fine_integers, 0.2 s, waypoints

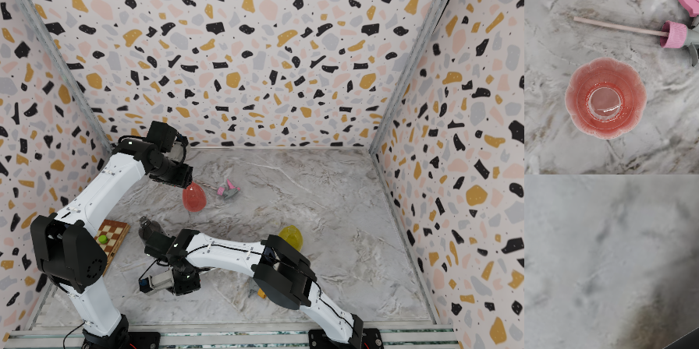R 146 154 41, -9 22 -97, 93 37 0, 21. L 423 176 201, 42 -14 -90, -30 -95 0, 60. Camera -129 -60 874, 65 -2 -76, -2 -100 1
14576,15449,4069,-16521,-24235,-1998,2128,42327,17570,20123,29567,-4511,6894,5963

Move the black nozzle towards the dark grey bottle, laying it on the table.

14578,15447,2044,-16356,-24304,-1755,1758,43039,17305,19536,29658,-4399,6976,5954
